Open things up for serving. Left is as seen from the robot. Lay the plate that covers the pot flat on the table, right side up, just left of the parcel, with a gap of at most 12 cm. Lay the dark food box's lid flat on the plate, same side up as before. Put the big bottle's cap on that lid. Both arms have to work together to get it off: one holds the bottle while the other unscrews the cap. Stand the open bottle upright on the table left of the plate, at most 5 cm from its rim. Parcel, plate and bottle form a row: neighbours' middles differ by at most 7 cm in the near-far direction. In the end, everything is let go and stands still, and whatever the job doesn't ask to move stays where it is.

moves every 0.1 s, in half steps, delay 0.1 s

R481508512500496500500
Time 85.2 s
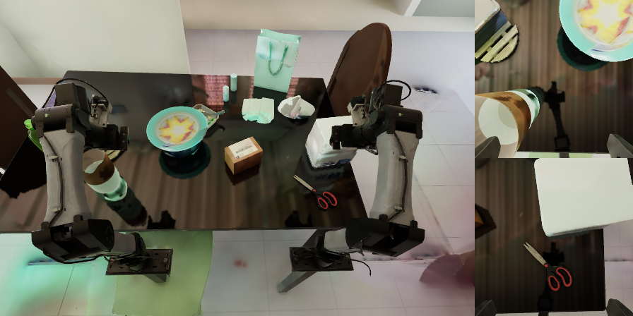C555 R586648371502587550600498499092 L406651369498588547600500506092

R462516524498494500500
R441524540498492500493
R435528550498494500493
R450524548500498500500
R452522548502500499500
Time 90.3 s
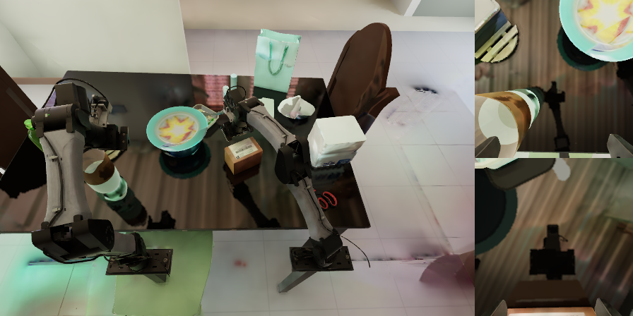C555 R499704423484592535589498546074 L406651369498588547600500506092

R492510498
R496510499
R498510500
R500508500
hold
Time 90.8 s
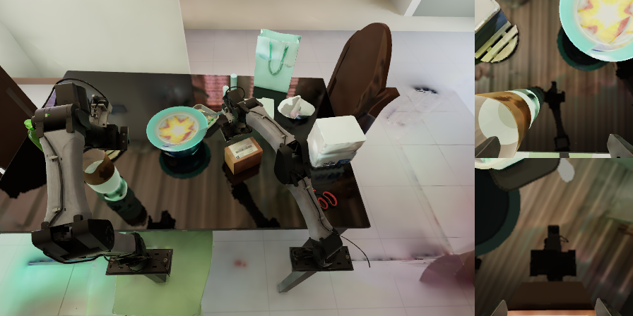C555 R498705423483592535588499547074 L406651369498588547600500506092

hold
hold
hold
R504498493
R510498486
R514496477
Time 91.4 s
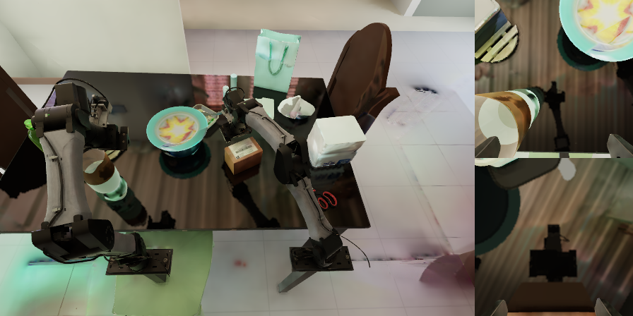C555 R498707423484593533588499547074 L406651369498588547600500506092

R514468477505500503500
R510450484509500504500
R510454482507500504500
R511458480
R510458482
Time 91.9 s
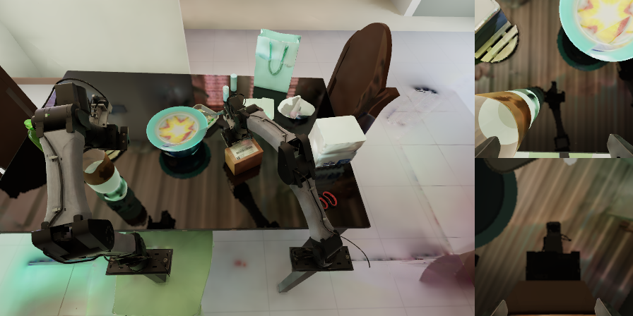C555 R500710420483593534588499547074 L406651369498588547600500506092

R511460478
R514464477
R514462477
R514464475
R515466473
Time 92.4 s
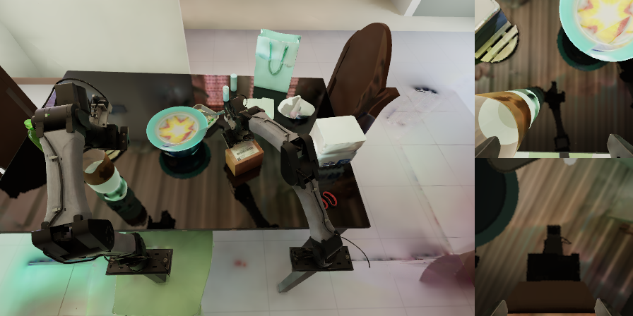C555 R500710419482592535588499548073 L406651369498588547600500506092

R514466475
R514466477
R513468480
R513468480
R511468480
R512468482
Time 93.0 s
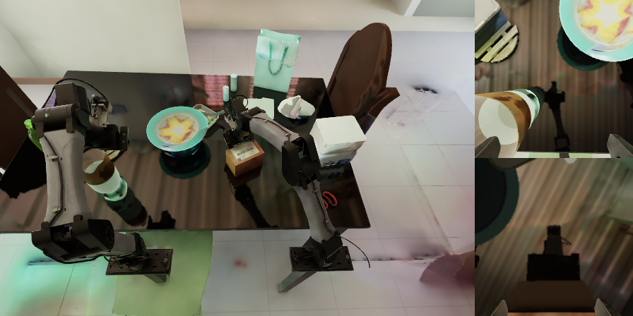C555 R501709418482592535588499548073 L406651369498588547600500506092

R510470484
R507476489
R503484497
R500494500
hold
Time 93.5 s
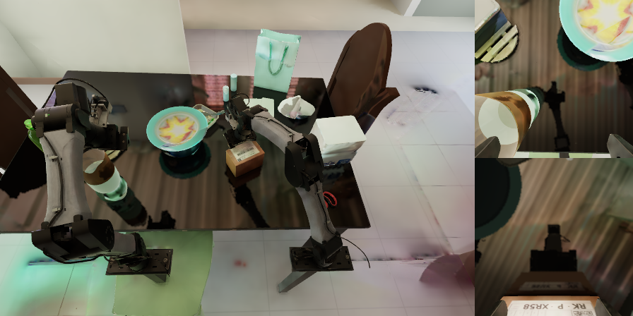C555 R502705415482592534588499548073 L406651369498588547600500506092

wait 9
R500500502
R502500500
R502500499
R502498499
R500494498
R502494499
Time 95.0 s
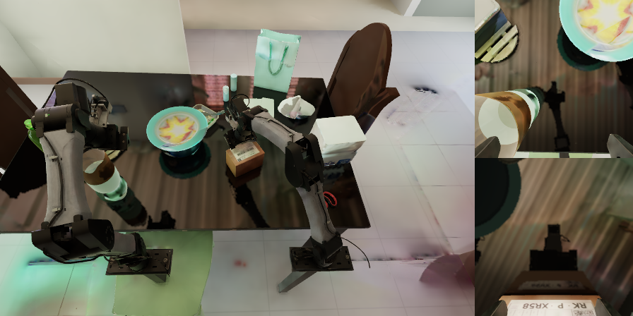C555 R502706415482592534588499548073 L406651369498588547600500506092

R502494499
R502494499
R502494499
R502494499
R502496499
hold
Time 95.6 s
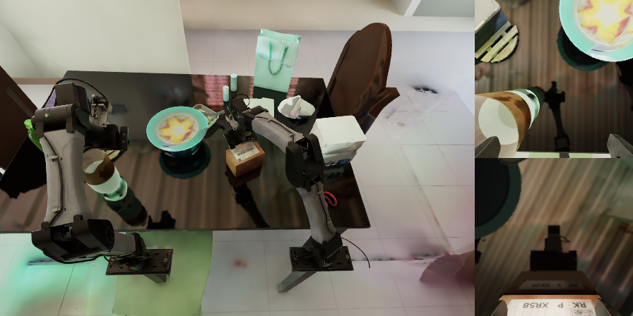C555 R502706414482592535588499548073 L406651369498588547600500506092

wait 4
R500500498
R503500497
R503498497
R503500497
hold
